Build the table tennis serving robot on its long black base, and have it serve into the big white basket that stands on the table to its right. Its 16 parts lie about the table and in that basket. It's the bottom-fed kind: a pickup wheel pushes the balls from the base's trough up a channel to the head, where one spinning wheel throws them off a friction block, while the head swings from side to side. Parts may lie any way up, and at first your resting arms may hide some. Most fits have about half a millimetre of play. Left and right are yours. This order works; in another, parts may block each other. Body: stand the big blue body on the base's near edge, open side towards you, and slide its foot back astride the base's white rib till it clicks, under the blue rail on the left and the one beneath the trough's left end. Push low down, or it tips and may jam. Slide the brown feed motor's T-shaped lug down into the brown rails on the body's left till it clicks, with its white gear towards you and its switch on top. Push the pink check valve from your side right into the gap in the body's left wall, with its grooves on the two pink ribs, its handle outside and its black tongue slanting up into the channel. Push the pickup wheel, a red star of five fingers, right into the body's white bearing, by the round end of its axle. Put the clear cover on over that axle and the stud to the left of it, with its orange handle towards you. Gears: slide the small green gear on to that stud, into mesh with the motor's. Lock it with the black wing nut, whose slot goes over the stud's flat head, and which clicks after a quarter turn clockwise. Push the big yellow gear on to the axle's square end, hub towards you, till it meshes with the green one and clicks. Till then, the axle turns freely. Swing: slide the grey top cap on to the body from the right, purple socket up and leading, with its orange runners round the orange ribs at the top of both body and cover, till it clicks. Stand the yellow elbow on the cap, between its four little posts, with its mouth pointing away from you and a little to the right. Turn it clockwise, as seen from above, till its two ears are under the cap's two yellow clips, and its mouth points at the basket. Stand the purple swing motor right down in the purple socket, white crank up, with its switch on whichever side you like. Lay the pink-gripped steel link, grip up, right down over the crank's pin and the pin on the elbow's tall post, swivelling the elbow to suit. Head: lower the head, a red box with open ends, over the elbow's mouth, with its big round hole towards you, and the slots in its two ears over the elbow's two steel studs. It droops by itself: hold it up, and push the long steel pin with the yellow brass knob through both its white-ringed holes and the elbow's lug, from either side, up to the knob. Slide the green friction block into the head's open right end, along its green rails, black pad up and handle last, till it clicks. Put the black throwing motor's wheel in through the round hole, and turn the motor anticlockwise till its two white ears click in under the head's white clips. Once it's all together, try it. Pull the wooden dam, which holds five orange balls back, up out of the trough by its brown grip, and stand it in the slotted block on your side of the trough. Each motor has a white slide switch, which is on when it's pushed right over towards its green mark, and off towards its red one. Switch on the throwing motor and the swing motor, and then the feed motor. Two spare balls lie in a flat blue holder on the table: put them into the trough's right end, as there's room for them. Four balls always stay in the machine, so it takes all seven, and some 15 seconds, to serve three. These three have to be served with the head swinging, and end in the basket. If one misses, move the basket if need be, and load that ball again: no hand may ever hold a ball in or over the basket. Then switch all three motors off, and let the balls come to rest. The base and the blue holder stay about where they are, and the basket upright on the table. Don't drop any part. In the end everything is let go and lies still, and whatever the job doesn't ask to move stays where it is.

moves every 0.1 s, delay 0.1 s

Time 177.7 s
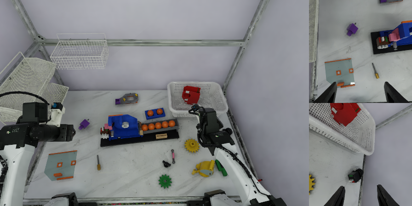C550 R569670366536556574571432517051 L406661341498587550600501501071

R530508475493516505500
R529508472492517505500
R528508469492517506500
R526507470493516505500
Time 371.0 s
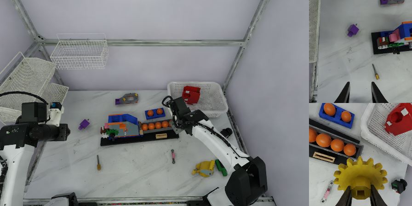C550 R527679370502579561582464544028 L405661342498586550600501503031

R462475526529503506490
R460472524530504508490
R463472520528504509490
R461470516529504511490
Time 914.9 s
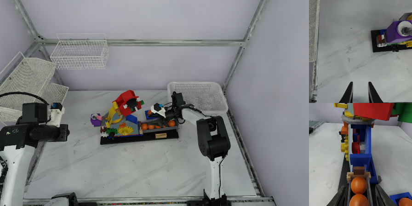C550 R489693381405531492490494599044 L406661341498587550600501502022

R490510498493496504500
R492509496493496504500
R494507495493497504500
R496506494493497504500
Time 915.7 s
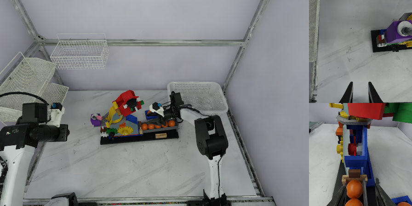C550 R487693382405530493490494599044 L406661341498587550600501502022

R497509490492496503500
R497508490492496503500
R497509490492496503500
R497509491492496503500
R497508490492496503500
R497509490492496503500
R497509490492496503500
R497509490492496503500
R497508490492496503500
R497509490492496503500
R498508491493496502500
R498507492494497502500
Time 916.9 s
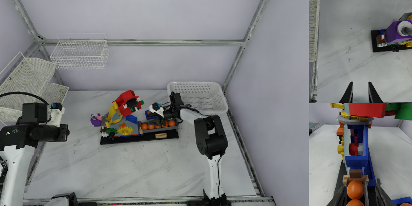C550 R487694382405529491489495599044 L406661341498587550600501502022

R498506493494497502500
R498505494495497502500
R498505494495497502500
R498505494495497502500
R498505494495497502500
R498505494495497502500
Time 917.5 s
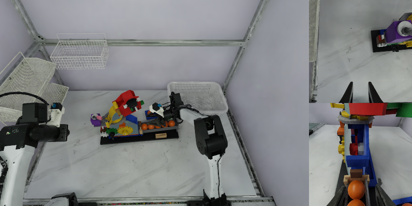C550 R487694382405529490489497599044 L406661341498587550600501502022

R499505494496498502500
R499502495498498501500
R500500497
R500500498
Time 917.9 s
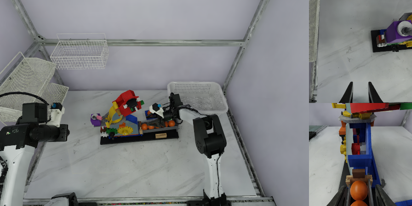C550 R487695380405528488487500599044 L406661341498587550600501502022

R496501498
R492502499
R490503499
R490504500
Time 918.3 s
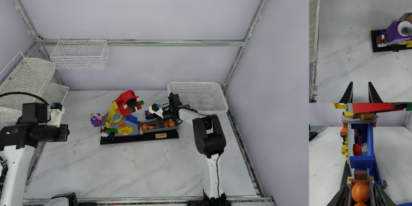C550 R485695380405527487486500599044 L406661341498587550600501502022

R492505501499501501500
R492506501
R494507500
R497508499
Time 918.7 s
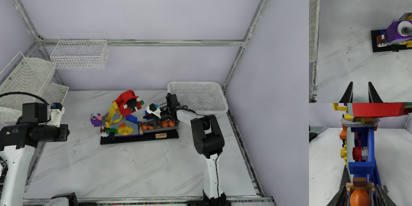C550 R482695380404526486486499599044 L406661341498587550600501502022

R499508500
R501508500
R502508500
R502508499
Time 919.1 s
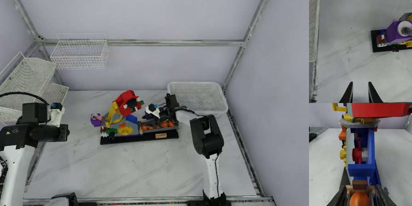C550 R481695380404526486486499599044 L406661341498587550600501502022

R502508499
R502507499
R502507499
R502508499
R502508499
R502508499
R502508499
R502508499
R501506500
R501504501
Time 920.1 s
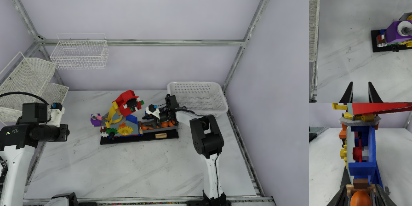C550 R481696379404526486486500599044 L406661341498587550600501502022

R501502501
R501501501
hold
hold
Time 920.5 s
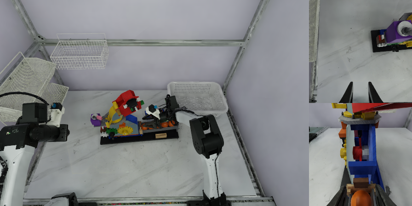C550 R482696379404526486486501599044 L406661341498587550600501502022

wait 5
R497502501
R494502501
R492503500
R490503499
R489504499
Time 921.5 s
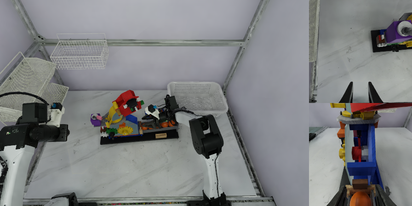C550 R480697379404526487487500599044 L406661341498587550600501502022

R489505500
R492505500
R495505500
R497503501
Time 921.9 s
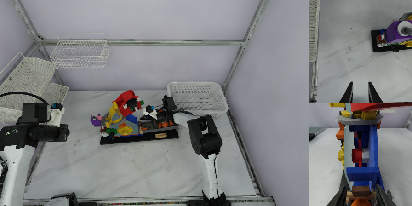C550 R478697379404526487487500599044 L406661341498587550600501502022

R498502501
R498503501
R498503500
R498503500
R498503500
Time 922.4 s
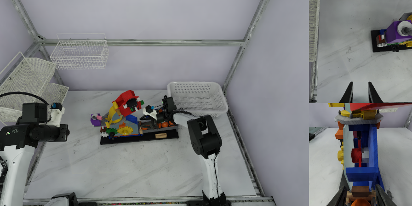C550 R478697379404526487487500599044 L406661341498587550600501502022

R498503500
R498503500
R498502500
hold
hold
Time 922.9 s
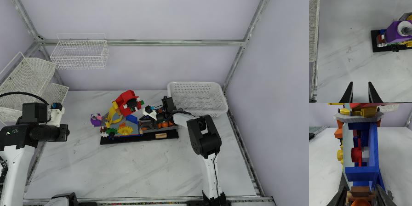C550 R477698379404526487487501599044 L406661341498587550600501502022

hold
hold
R500499501501500500460
R500499501501500500460
R500499501501500500476
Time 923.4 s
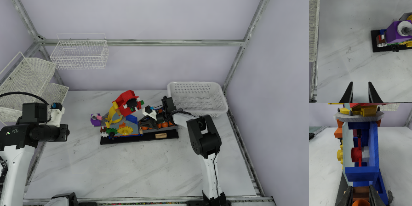C550 R477698379404526487487501599025 L406661341498587550600501502022

R500499500501500500476
R500499501501500500476
hold
hold
hold
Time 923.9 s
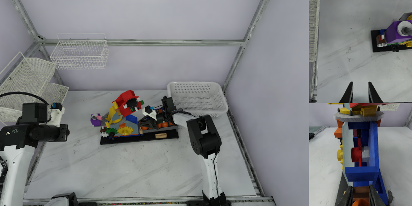C550 R477698379404526487487501599025 L406661341498587550600501502022

hold
R502481503502500500490
R503464505503500501490
R508453503503501501490
R512446500505501501490
R521450488505503497490
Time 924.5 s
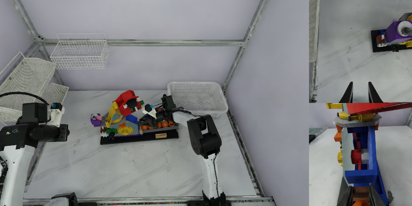C550 R477695379405528487487503599025 L406661341498587550600501502022

R530457478503506493490
R533467474501507492490
R529481468498512488490
R519497466499514484490
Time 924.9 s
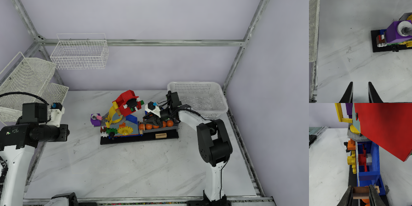C550 R484685374406533493493499600025 L406661341498587550600501502022

R514509468498519482490
R510509476499521483490
R510505492502525485490
R511502505505527487490
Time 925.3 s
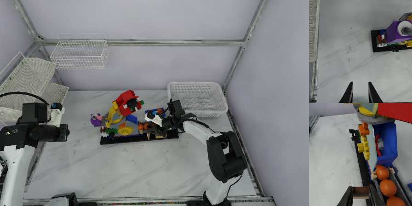C550 R488690362415552507510503599025 L406661341498587550600501502022

R513498513507529490490
R514494515508530492490
R516490516509531495490
R516485517510532498490
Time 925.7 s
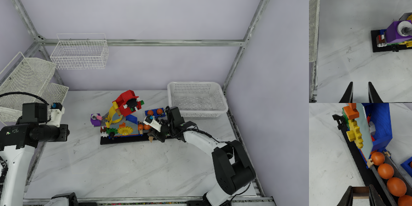C550 R491694362427563528534497594025 L406661341498587550600501502022

R518482517511532500490
R519478517512532502490
R521475516513532505490
R523472515514532507490
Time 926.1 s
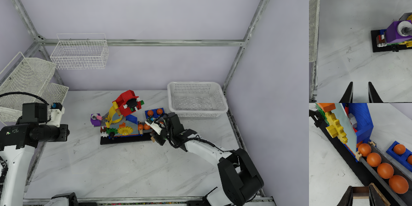C550 R495694363439564547555491583025 L406661341498587550600501502022

R524470514515532509490
R524467514515532511490
R522467515516532512490
R521468516516531514490
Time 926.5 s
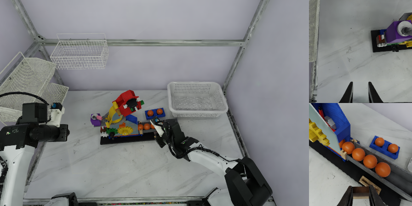C550 R502692364455557569577486562025 L406661341498587550600501502022

R518471519517531516490
R516473522517530517490
R512475523518529519490
R510480523518529519490
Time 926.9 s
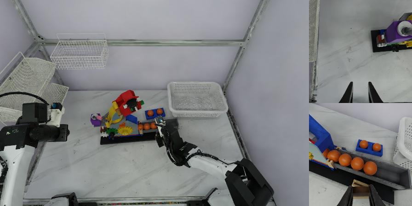C550 R505689368470545584591488539025 L406661341498587550600501502022

R510490518515524517490
R509493513513518514490
R509492511512514513490
R506490509511510511490
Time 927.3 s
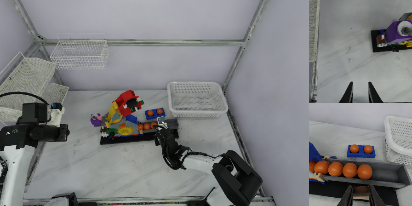C550 R507693371481539590597492524025 L406661341498587550600501502022

R504490507510508510490
R503490506509507509490
R502491505509506508490
R503492505508506507490
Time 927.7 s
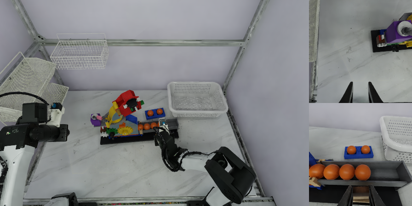C550 R508696372484534593598496518025 L406661341498587550600501502022

R503493505508506507490
R503491504507505507490
R503488504507504506490
R503486503506504506490
